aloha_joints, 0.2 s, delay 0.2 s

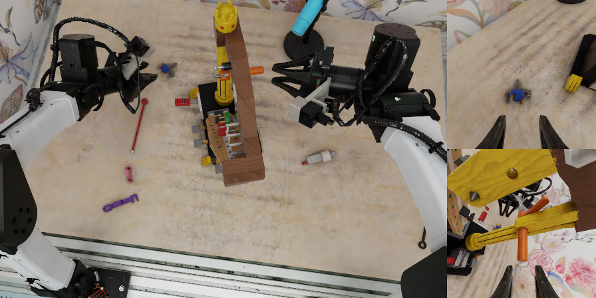R joints 10 113 90 -12 -68 -97, 448 -62 247, 14 97 -22, 45 13 89, 23. L joints 3 116 73 -5 33 36, 508 237 80, 60 -51 -62, -70 -71 -9, 36. Camera 159 1 764, 25 4 -97, 13 -99 -1
[0.054, 2.017, 1.282, -0.085, 0.568, 0.635, 0.39, 0.182, 1.966, 1.577, -0.213, -1.180, -1.698, 0.26]

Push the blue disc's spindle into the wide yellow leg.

[0.059, 2.078, 1.329, -0.113, 0.533, 0.653, 0.40, 0.182, 1.966, 1.577, -0.213, -1.180, -1.698, 0.25]
